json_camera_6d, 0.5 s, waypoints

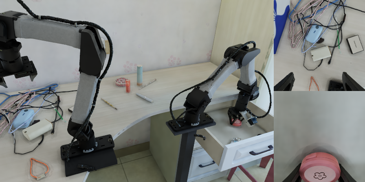R 576 179 1202, -2 86 50, -94 16 -30, 58. L -424 -34 740, -26 55 79, 83 -29 47, 81. Camera 605, 0 -86 -50
{"right": {"position": [0.576, 0.179, 1.202], "rotation": [0.344, 0.477, -0.809, -0.939, 0.161, -0.304], "gripper": 0.058}, "left": {"position": [-0.424, -0.034, 0.740], "rotation": [-0.486, -0.785, 0.384, 0.835, -0.287, 0.470], "gripper": 0.081}}

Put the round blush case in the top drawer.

{"right": {"position": [0.575, 0.179, 1.202], "rotation": [0.344, 0.477, -0.809, -0.939, 0.160, -0.305], "gripper": 0.072}, "left": {"position": [-0.424, -0.034, 0.740], "rotation": [-0.486, -0.785, 0.384, 0.835, -0.287, 0.470], "gripper": 0.082}}
